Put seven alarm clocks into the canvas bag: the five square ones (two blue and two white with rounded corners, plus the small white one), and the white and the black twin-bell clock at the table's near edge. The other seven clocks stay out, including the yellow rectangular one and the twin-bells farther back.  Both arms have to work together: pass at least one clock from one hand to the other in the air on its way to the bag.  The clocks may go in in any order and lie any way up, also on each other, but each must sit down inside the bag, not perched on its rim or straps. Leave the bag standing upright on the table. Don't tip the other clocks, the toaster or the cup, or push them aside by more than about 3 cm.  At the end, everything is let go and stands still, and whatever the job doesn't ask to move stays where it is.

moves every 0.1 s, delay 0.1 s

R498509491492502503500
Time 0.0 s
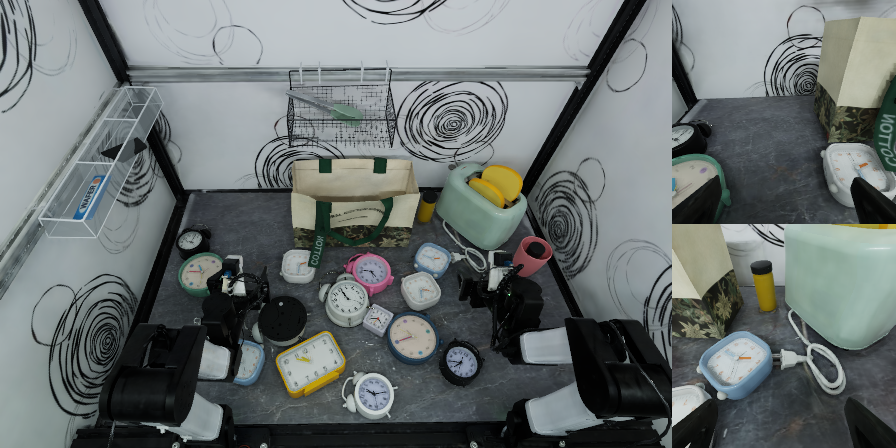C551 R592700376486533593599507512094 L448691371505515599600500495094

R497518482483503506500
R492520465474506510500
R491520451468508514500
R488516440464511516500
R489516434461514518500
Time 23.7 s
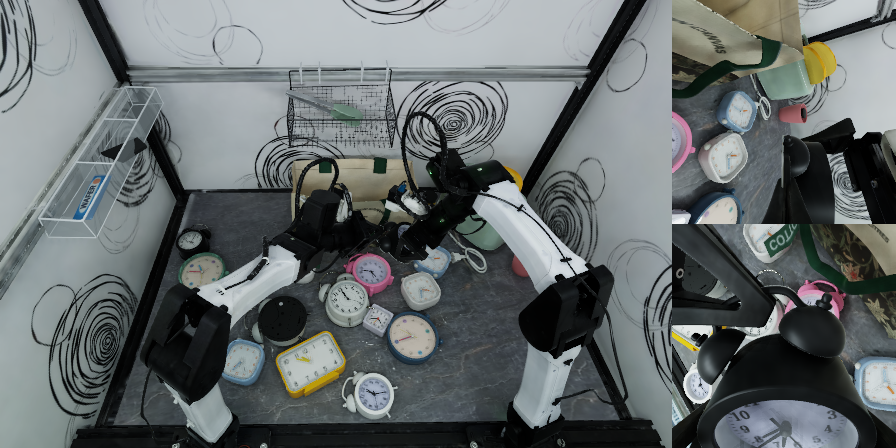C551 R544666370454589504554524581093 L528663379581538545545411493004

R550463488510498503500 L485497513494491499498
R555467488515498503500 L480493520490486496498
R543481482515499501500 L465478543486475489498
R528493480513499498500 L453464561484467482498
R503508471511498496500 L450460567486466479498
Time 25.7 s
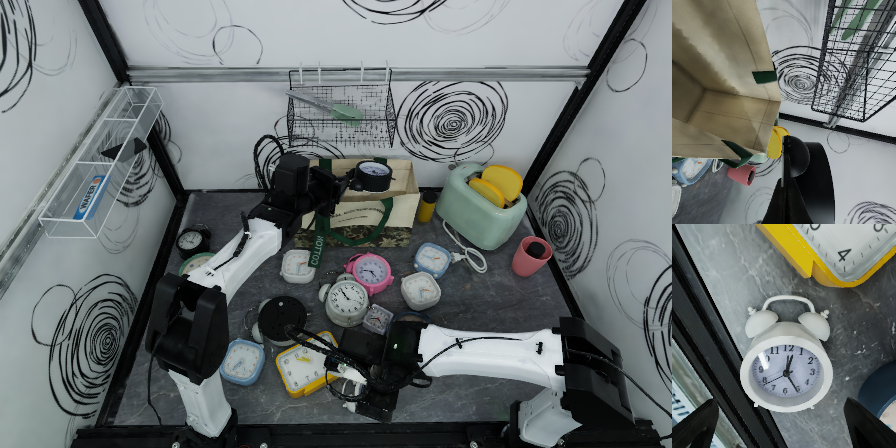C551 R523706304492600502531500595093 L508650405564529572512405528004

R493496504 L499502501
R493496504
R493496504
R494497503
R497498502
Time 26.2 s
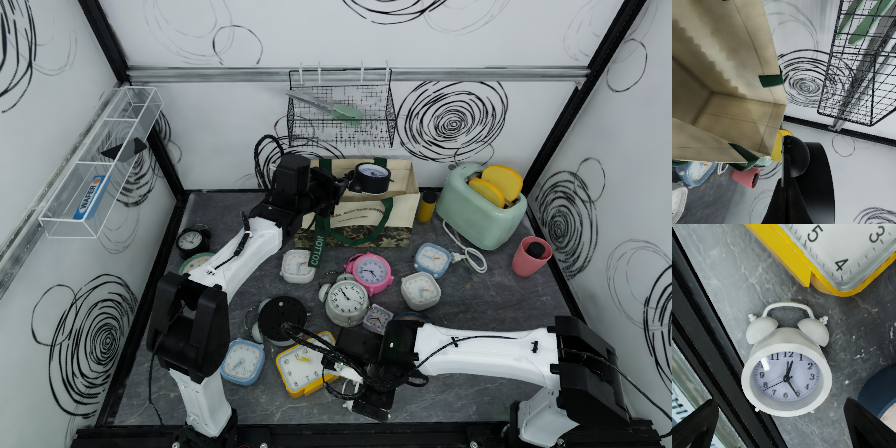C551 R521704305490599503532501595093 L508651406562530572514405528004

hold
hold
hold
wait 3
R502506504500502500500 L502508508495502498498
R503512508501504499500 L504519517489504496498
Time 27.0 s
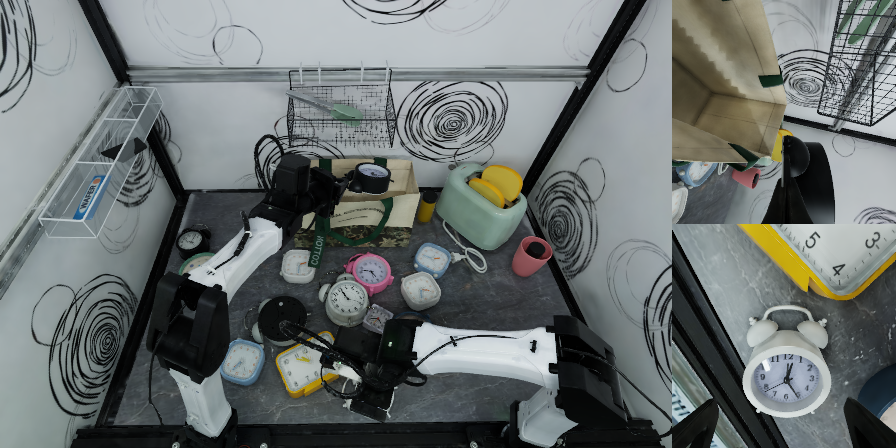C551 R520704305490600503533501595093 L508651406563530572514405528004

R503511506500504499500 L506525529486505495498
R504509503 L507532533483506495498
R503505499500500499500 L504530531486506497498
R503503498 L504524525489506498498
R503503498 L503519517492506500498
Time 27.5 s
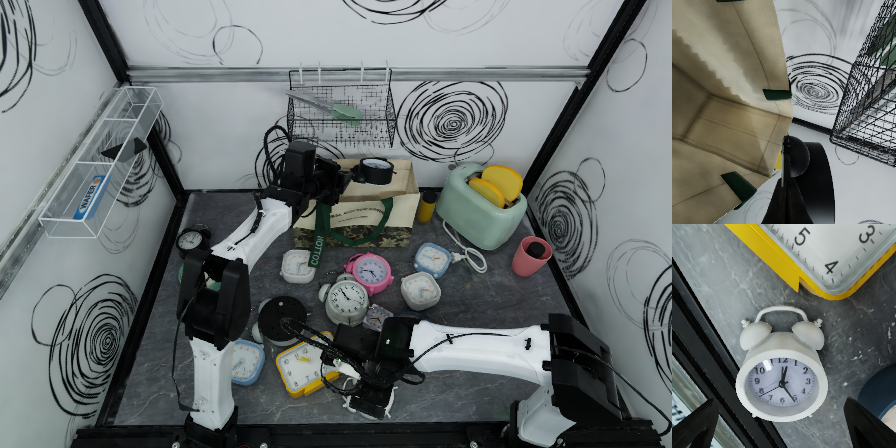C551 R521706306492600502535501594093 L512658419567535565512408537004

R503503498 L503516515495507502498
R503503498 L502517513497507504498
R503503498 L500519513498507505498
R503503499 L499522511499507507498
R502502500 L498522510501507508498
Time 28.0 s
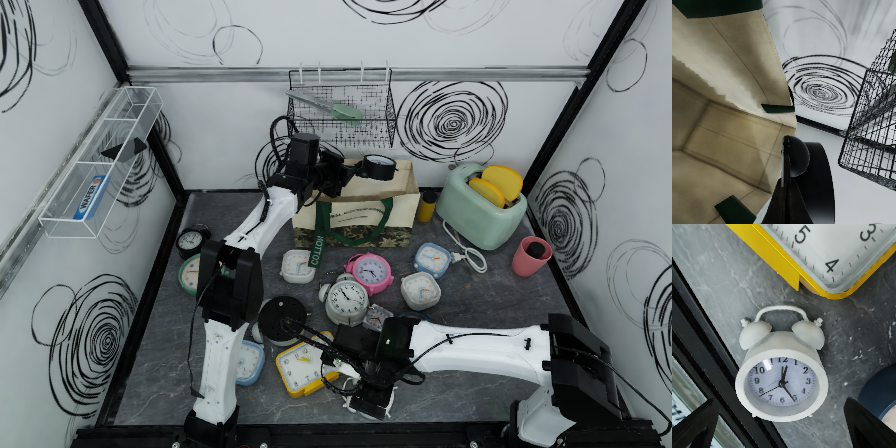C551 R521706306492600502535501594093 L514661428570538560518409536004

L497521509503507509498
L497520508505507510498
L495521508507507513498
L493524509509506516498
L493527506510507518498
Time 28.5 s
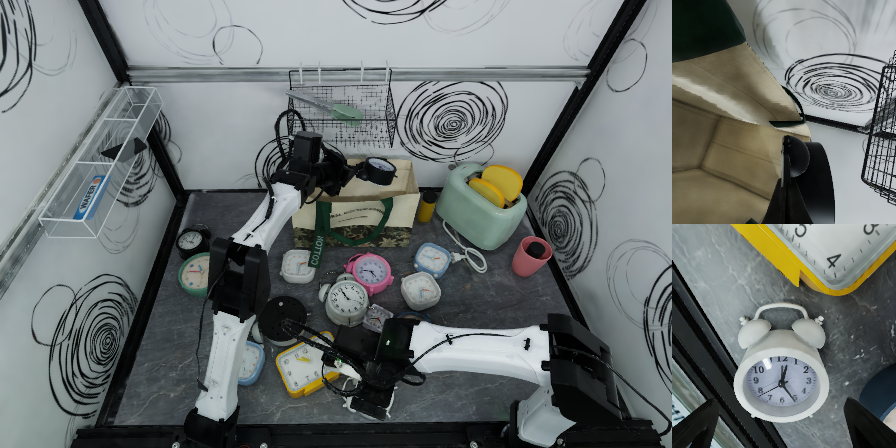C551 R521707306492600502535501594093 L515665432570541559532409525004

L493531504511508520498
L492533501511509521498
L493533499511510523498
L492533497509510523498
L492535495507510523498
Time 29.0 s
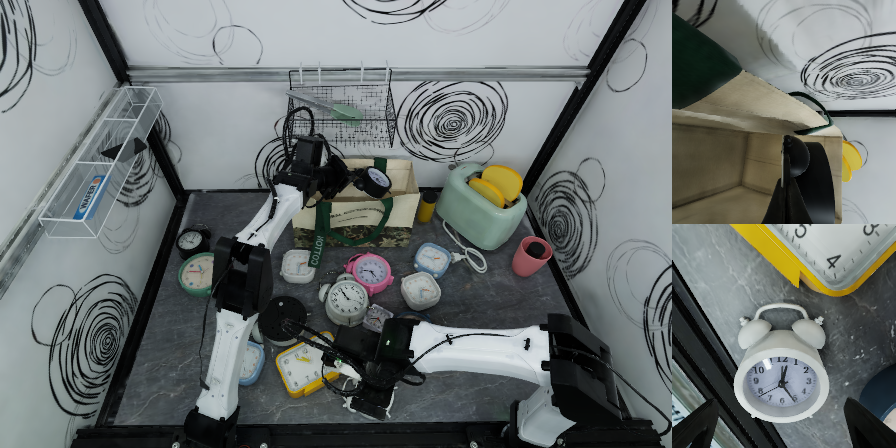C551 R521707306492600502535501594093 L513673432566548558555417506004

L491535495506510523498
L491534495506510523498
L490531495505510524498
L490530495504510524498
L490528495503510524498
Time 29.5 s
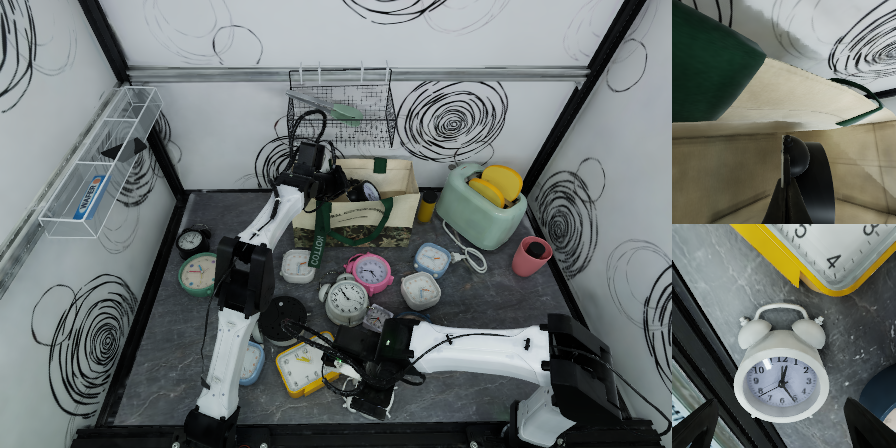C551 R521707306492600502535501594093 L510680432558559557575434492004

L490528494501509523498
L489528494500507522498
L489526494499506520498
L488524493499506520498
L488522494499506520498
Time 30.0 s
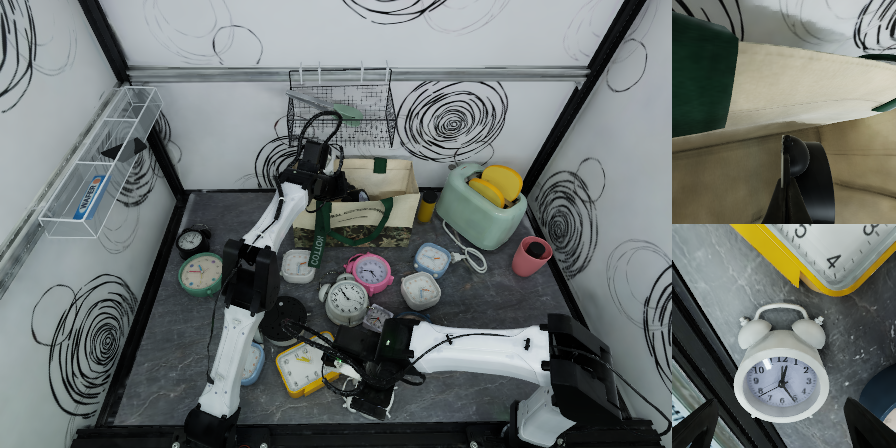C551 R521707306492600502535501594093 L508685432547568556587455481004

L486521495500506521498
L485520495501506522498
L483519496502507524498
L482518497503508526498
L486509499504507521498
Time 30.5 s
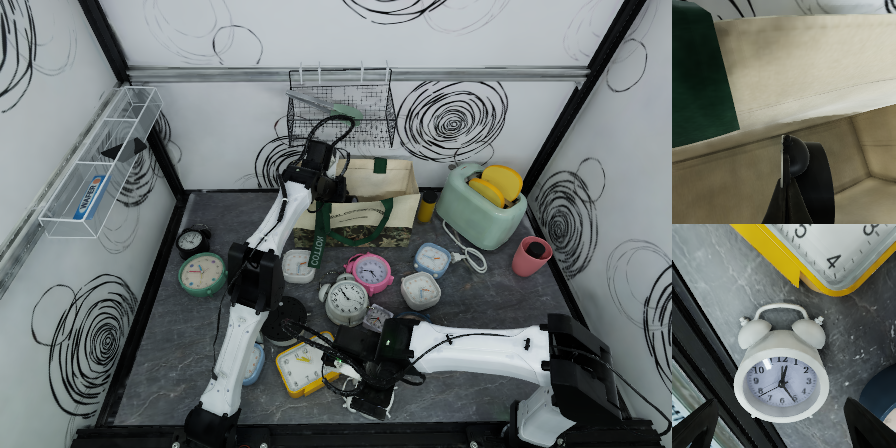C551 R521707306492600502535501594093 L504688432534575556594478473004

L489500499505506516498
L493499498503504510498
L496498498501502506498
L498498497500501503498
L499497497
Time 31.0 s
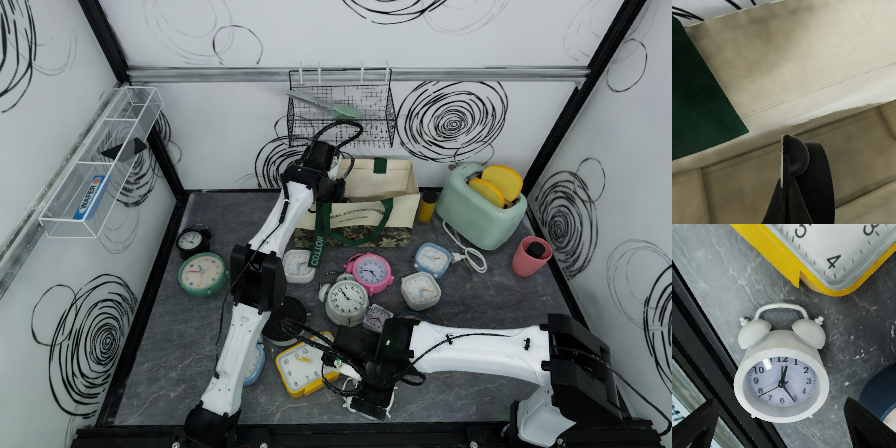C551 R521707306492600502535501594093 L501689433527577558594491468004

L500497498
L500497498
L500498498
L500498498
L500497498
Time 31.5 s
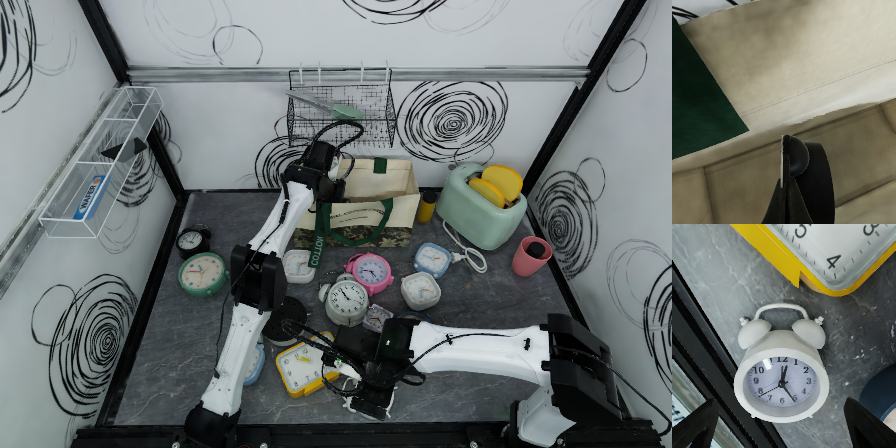C551 R521707306492600502535501594093 L501689433526577558594492468004

L500498498
L500498499
L499498499
L499498499
L499498500
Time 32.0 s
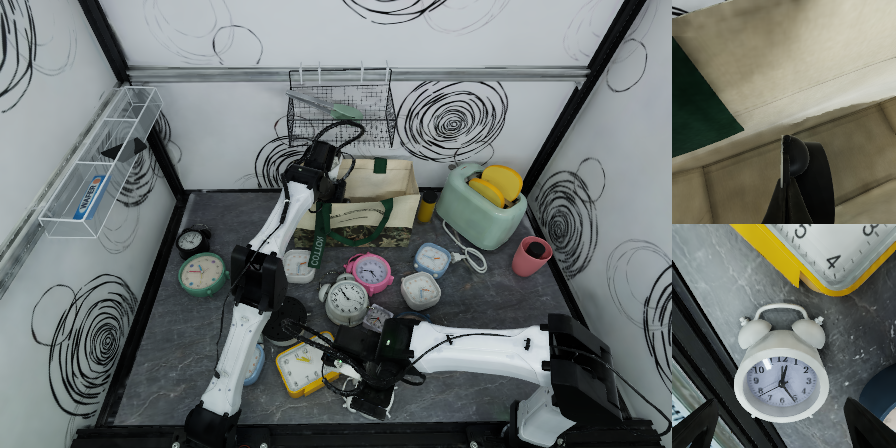C551 R521707306492600502535501594093 L501689432526577558594492467004

L499498499
L499498500
L499498500
L499498500
L500498500
L500498501
L500498501
L500498501
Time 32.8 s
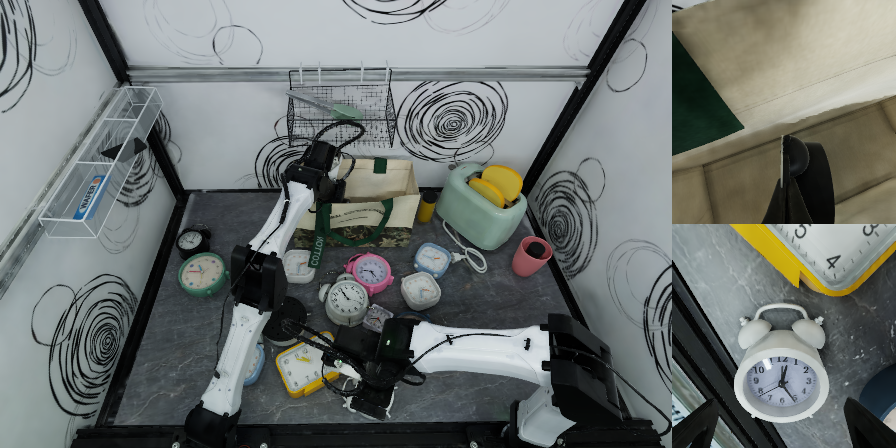C551 R521707306492600502535501594093 L501689432526578557594492467004

L500498502
L500498502
L500498502
R501503499499500499500 L500498502501500500526
R502506499499500497500 L500498502501500500526
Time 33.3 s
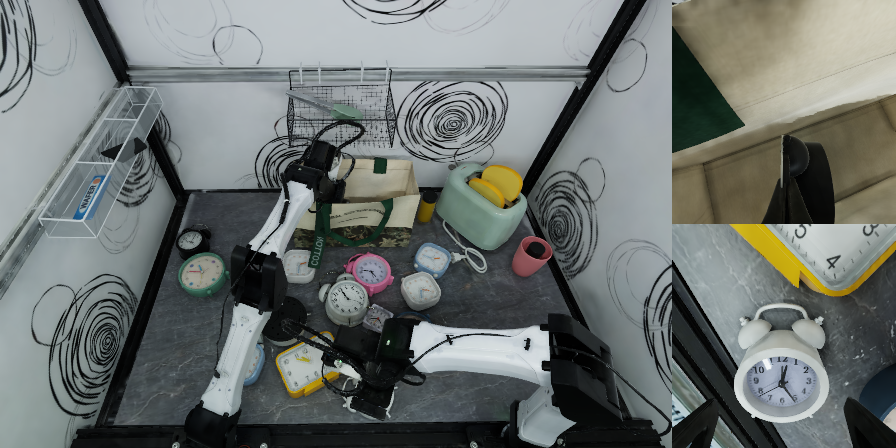C551 R521707306492600502535501594093 L501689432526578557594492467007

R503512499498500495500 L500498502501500499518
R504518499498500493500 L501498504
R501524499498499493500 L501498504
R499528499498499493500 L502498503
R496527497499499497500 L502498504
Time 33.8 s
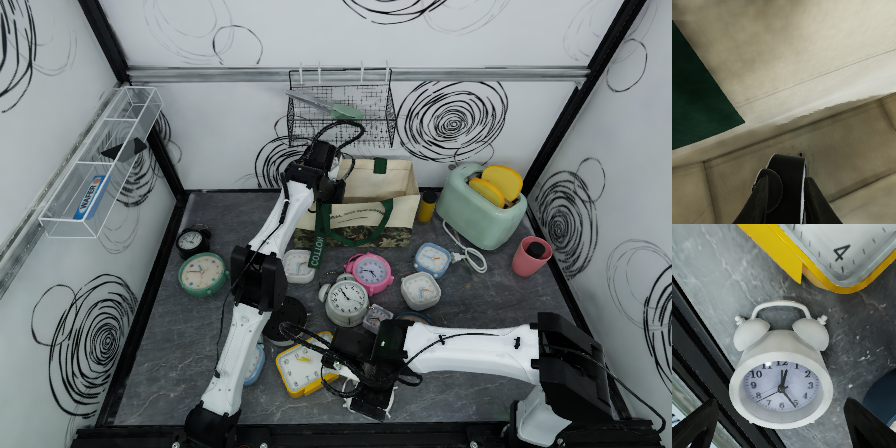C551 R522711305497600500535501594093 L501689431526579556594492468028

R494526496500499500500 L502498504
R500521496500499499500 L501498504
R505517498499501497500 L501498503
R505513499499501497500 L501498502
R504511499499501497500 L501499502
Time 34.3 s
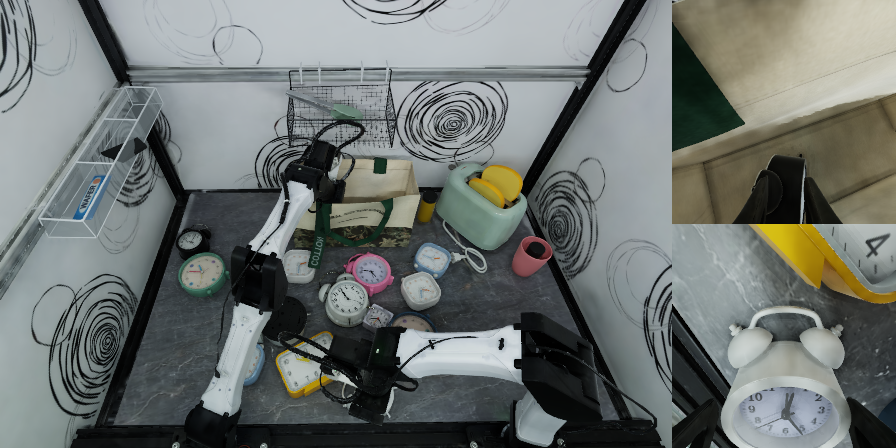C551 R522715304497600501534501594093 L501689431526579556594492468028

R503510499499501497500 L501499502
R503510500499501497500 L500498501
R503510499499501497500 L500499499
R503509499499501497500 L499499498
R503508499499501497500 L499499497
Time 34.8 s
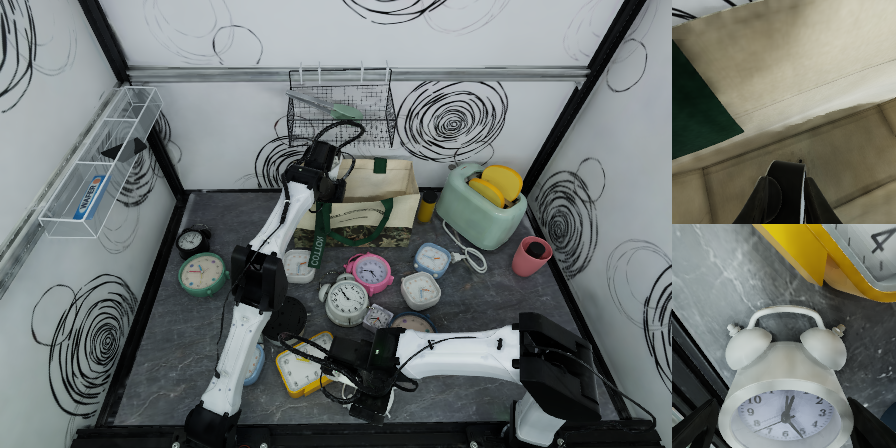C551 R522717305497600500534500594093 L501689433526577558594492468028

R502505500 L499499497
R501502500 L499499497
R501501500 L498499495
L498499495
L498499495
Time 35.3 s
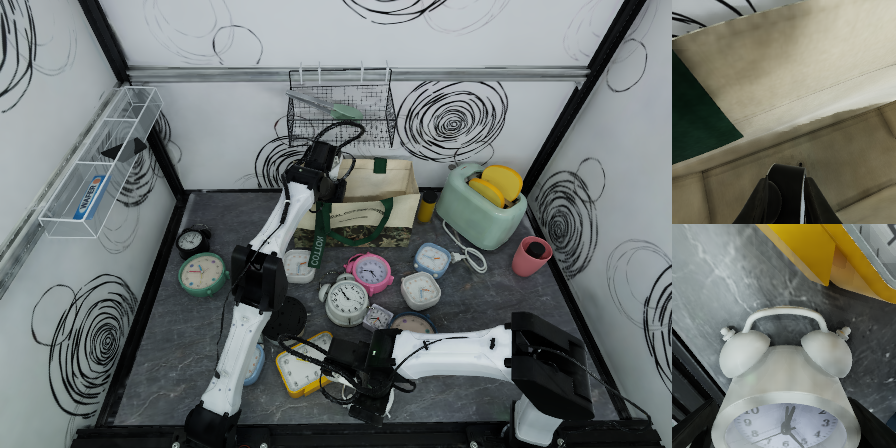C551 R522718304499600500535500594093 L502689433527576559594492467028

L498499495
L499499495
L499499496
L499499498
hold
hold
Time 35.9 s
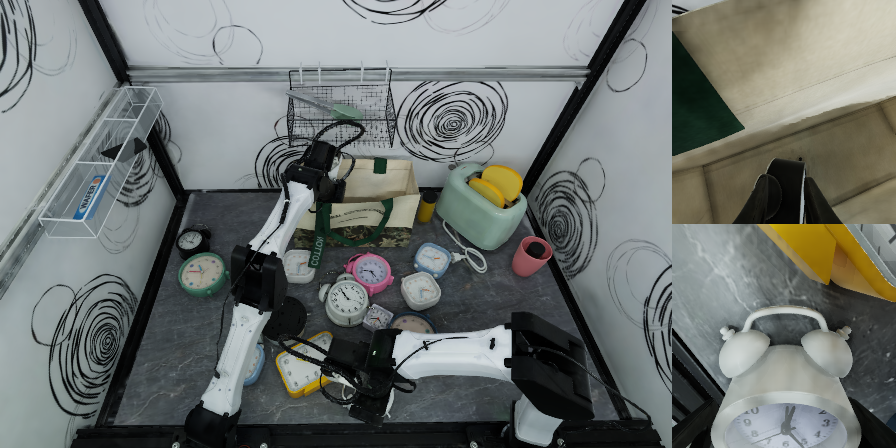C551 R522718304499600500535500594093 L501689432526578557594492468028

L501499502
L501499503
L501499503
L501499503
R500500500500500500477 L504491507503497494500
R500500500500500500477 L506482511505493488500
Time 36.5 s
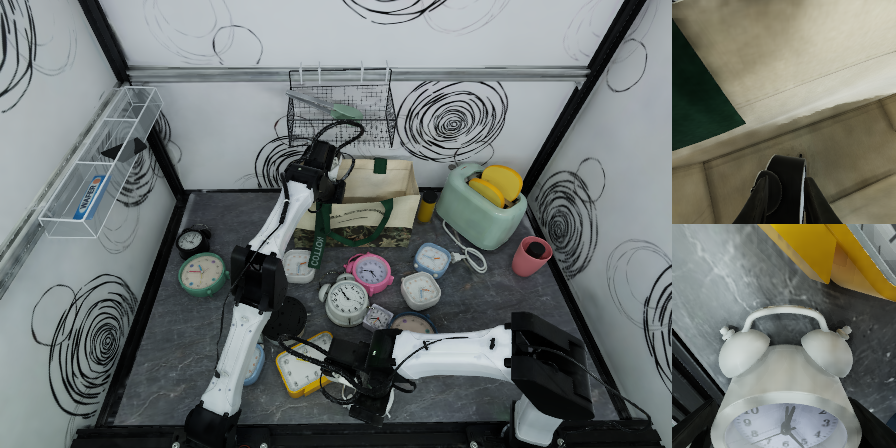C551 R522718304499600500535500594085 L501689431526579556594492468028

R500500500500500500486 L512479510503491481500
R500500500500500500486 L517476509501490475500
R500493500500500501486 L516473507500491474500
R499487500 L513471507500492474500
R503479499500500500490 L508471507501493476500
